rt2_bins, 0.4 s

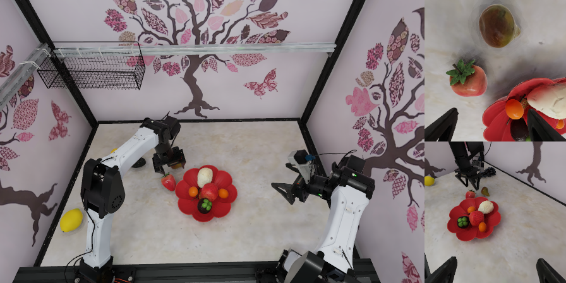R 236 -286 274, 58 68 -44, 75 -66 -2, 92. L 379 96 107, 0 -13 -99, 28 -95 13, 78. Camera -126 -54 888, 64 -1 -77, -2 -100 0

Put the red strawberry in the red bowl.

0 128 128 128 128 128 128 3 127 150 111 126 147 152 40
